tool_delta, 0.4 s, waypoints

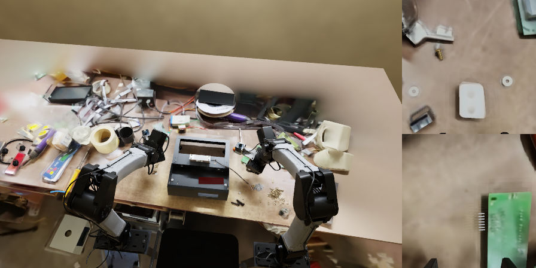R 246 927 427, -21 97 13, 54 0 84, 50. L -203 920 467, -15 89 44, 95 1 31, 40. Camera 971, 2 84 54, 100 -2 0

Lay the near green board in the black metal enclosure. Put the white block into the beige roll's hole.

R539534500501501499501 L500500500499500501501
